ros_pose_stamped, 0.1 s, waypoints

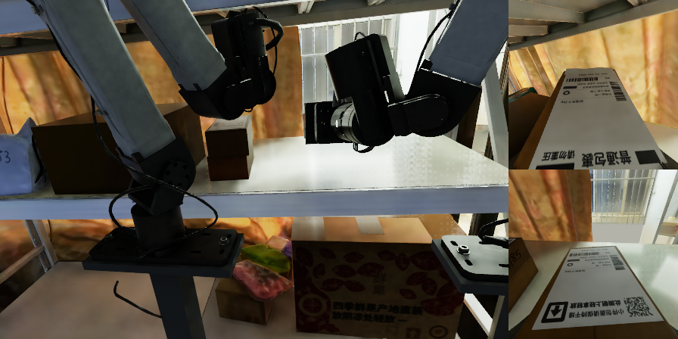R 243 -16 116, 97 18 -18, 18 -98 -3, 82. L 296 211 207, 82 57 5, 57 -81 -15, 78. Camera -312 21 236, 91 20 -35, 18 -98 -9
right_pose: {position: {x: 0.2426, y: -0.0162, z: 0.1161}, orientation: {x: -0.766, y: -0.062, z: -0.636, w: 0.069}}
right_gripper: {position: 0.0818}
left_pose: {position: {x: 0.2961, y: 0.2110, z: 0.2072}, orientation: {x: -0.672, y: -0.158, z: -0.671, w: 0.269}}
left_gripper: {position: 0.0778}

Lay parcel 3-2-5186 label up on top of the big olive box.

right_pose: {position: {x: 0.2393, y: -0.0126, z: 0.1112}, orientation: {x: -0.772, y: -0.041, z: -0.631, w: 0.054}}
right_gripper: {position: 0.0763}
left_pose: {position: {x: 0.2975, y: 0.2243, z: 0.2070}, orientation: {x: -0.669, y: -0.152, z: -0.676, w: 0.267}}
left_gripper: {position: 0.0730}
